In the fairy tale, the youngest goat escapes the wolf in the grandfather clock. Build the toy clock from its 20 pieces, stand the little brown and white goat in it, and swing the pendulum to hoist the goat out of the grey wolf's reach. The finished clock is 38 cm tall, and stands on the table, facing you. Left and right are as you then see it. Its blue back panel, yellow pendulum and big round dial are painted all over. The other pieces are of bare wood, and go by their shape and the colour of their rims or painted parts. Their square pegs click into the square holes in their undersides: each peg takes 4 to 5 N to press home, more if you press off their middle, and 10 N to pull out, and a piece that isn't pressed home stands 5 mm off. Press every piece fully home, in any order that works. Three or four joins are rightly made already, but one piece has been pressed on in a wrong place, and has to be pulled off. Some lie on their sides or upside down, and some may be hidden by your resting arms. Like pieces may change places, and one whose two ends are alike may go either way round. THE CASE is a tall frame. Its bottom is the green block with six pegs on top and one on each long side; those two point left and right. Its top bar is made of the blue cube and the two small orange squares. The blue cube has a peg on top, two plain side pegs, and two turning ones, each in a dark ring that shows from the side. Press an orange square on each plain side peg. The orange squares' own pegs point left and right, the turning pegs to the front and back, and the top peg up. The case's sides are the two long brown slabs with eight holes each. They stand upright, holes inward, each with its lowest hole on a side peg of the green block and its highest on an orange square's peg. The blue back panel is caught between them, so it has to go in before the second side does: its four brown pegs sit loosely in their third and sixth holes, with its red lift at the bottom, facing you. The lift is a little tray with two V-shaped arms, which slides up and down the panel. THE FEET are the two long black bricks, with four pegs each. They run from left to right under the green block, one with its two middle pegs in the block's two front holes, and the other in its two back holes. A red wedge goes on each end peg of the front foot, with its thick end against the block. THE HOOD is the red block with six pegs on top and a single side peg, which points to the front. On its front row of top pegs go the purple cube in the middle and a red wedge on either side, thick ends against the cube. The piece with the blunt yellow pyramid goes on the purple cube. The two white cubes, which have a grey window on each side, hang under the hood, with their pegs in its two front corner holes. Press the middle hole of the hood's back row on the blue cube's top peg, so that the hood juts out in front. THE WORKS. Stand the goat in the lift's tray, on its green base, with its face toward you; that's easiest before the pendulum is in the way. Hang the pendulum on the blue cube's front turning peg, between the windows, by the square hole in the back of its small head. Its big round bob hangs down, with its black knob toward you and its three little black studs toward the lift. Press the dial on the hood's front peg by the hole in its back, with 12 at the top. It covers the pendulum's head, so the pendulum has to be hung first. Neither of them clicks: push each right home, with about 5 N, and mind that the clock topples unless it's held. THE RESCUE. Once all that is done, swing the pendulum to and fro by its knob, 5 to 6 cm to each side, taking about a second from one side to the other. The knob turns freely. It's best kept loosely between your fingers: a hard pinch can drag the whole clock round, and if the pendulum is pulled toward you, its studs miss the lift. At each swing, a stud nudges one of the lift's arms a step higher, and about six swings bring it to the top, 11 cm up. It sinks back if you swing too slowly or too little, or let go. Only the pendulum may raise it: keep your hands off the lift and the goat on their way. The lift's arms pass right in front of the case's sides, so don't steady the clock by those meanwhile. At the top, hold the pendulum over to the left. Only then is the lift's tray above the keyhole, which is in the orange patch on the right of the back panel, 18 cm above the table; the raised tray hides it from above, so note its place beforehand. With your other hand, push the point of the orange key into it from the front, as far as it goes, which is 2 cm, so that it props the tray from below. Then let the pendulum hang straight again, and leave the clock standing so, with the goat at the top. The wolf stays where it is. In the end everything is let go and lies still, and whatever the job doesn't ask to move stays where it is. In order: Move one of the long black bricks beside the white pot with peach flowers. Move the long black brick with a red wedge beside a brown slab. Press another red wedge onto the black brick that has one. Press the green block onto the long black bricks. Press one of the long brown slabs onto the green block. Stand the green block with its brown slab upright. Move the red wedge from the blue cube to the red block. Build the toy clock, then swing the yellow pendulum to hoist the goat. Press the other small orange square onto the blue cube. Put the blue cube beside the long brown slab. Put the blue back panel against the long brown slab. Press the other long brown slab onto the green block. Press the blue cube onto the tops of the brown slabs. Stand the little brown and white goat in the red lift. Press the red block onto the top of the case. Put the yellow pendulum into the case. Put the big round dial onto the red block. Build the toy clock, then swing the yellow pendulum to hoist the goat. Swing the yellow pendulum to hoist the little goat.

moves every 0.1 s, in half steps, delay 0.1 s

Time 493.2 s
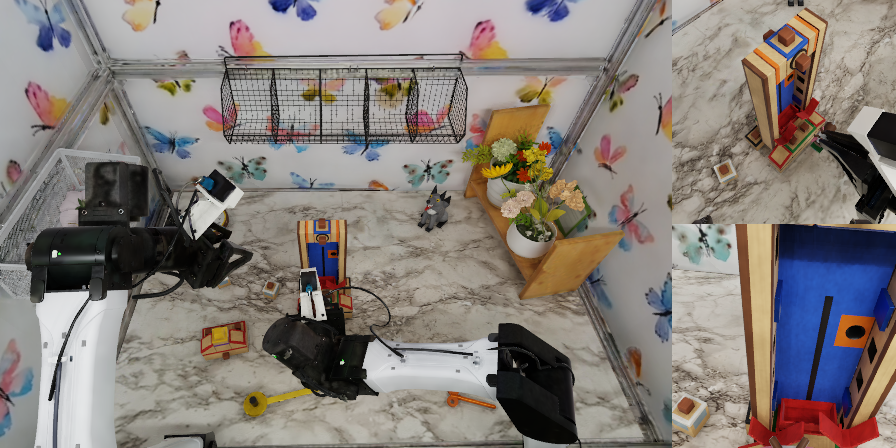C550 R490672354496528596600496506010 L461623343555563555571500429053

R499494547508508509500
R489486526508502509500
R485486516508500509500
R484488512505500509500
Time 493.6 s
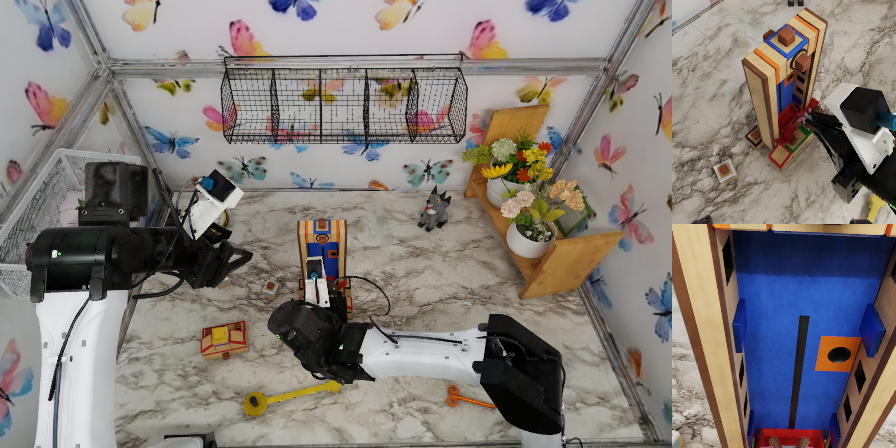C550 R492673361501527596600496500010 L461623343555563555571500429053

R495494510505500509500
R508500506505500509500
R508500506505500509500
R505496506505500509500
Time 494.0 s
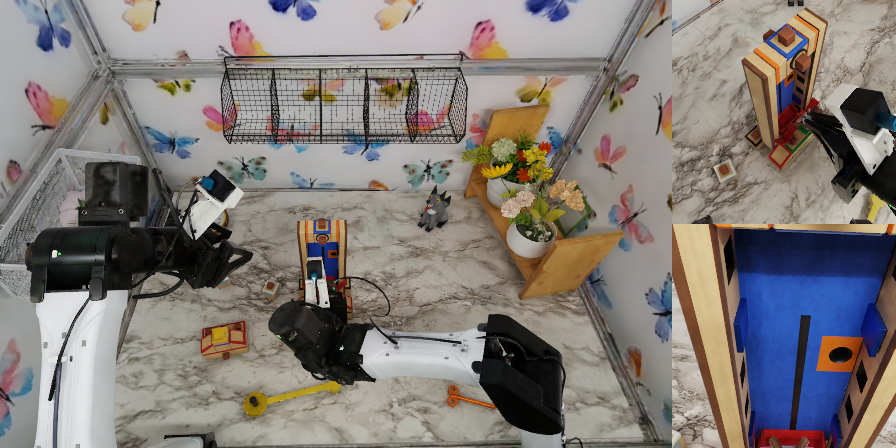C550 R493674361500527596600496501010 L461623343555563555571500429053

R497478508506500513500
R494474508506500513500
R495474507506500513500
R497476508506500513500
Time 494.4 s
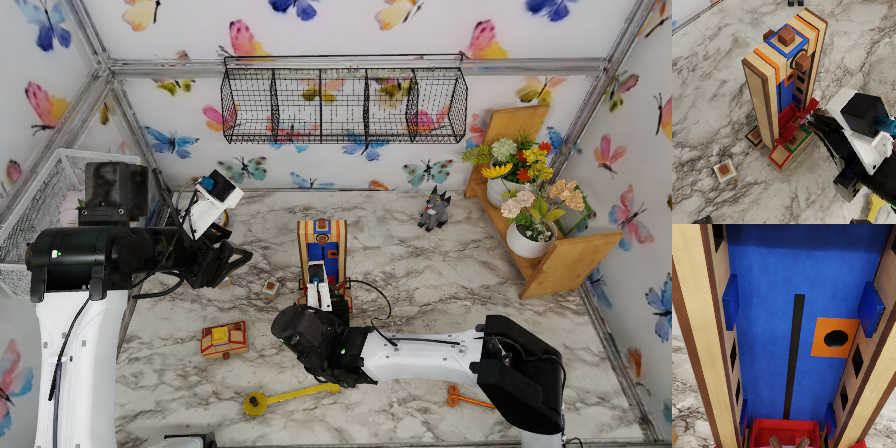C550 R493676361501527596600495501010 L461623343555563555571500429053

R497476508506500513500
R497476508505500512500
R497476508505500512500
R497476508506500510500
R497476508506500510500
R495476507505500512500
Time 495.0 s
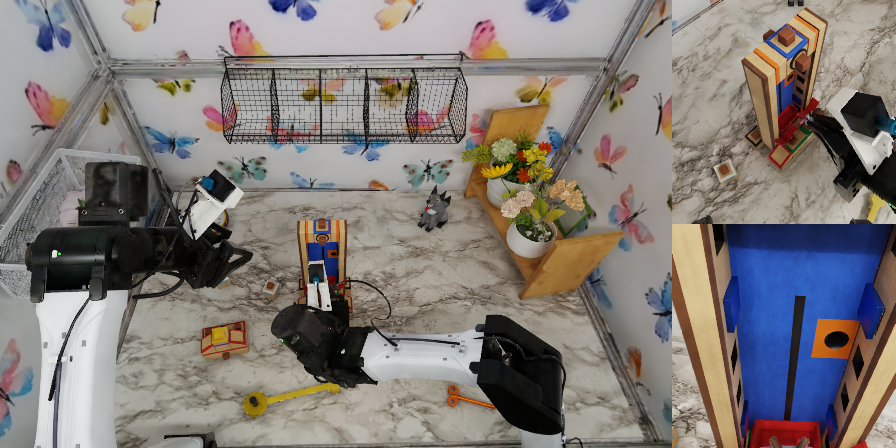C550 R493676361500527596600495501010 L461623343555563555571500429053

R497476508505500512500
R497476508505500512500
R497478508505500512500
R489470518505500512500
R481460527505500512500
R479458540505500512500
R479464548506500510500
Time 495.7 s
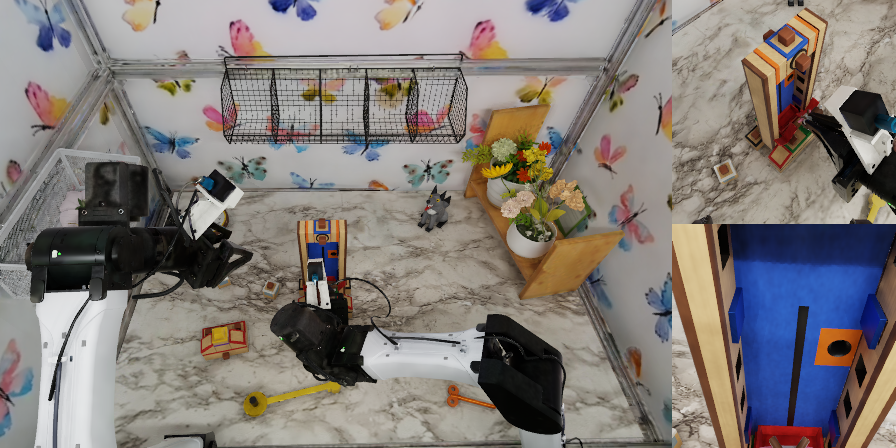C550 R492673362500527596600497501010 L461623343555563555571500429053

R486486550504500504500
R486500550
R480508544502498506500
R479510540504496507500
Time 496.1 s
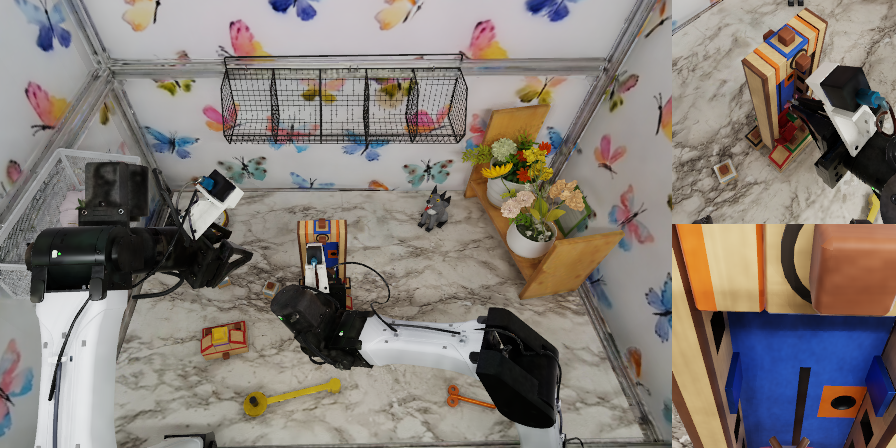C550 R492671368501526596600497500010 L461623343555563555571500429053

R481520530505496509500
R484526525505496509500
R486526520505498509500
R491530516504498507500
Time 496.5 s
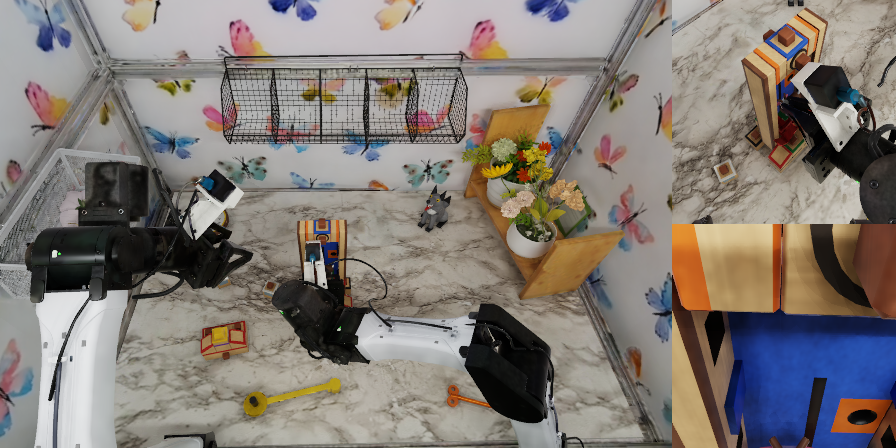C550 R491674371500526596600498501010 L461623343555563555571500429053

R492528515504500507500
R495528515504500507500
R495526515504500507500
R496526514504500507500
